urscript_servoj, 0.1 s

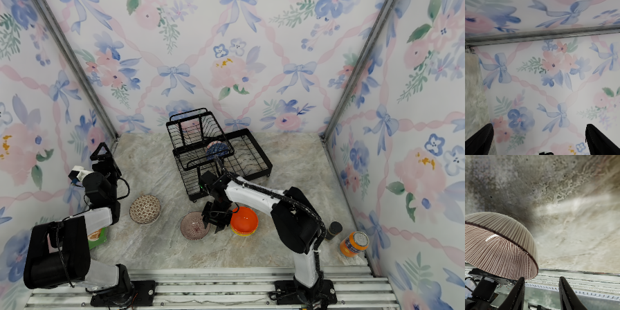R joints 48 111 84 -59 -23 65, 198 20 81, -26 31 -91, -30 -93 -22, 36. L joints 13 84 30 59 -5 -84, 413 412 247, 95 30 9, -6 -12 99, 93. Camera -125 -42 895, 64 -2 -77, -1 -100 2
servoj([0.8407, 1.9451, 1.4645, -1.0234, -0.4084, 1.1319]) # right
rq_move(157) # right
servoj([0.2222, 1.4638, 0.5275, 1.0370, -0.0878, -1.4594]) # left
rq_move(0) # left

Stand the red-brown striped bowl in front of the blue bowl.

servoj([0.8454, 1.9879, 1.4329, -0.9266, -0.4268, 1.1387]) # right
rq_move(158) # right
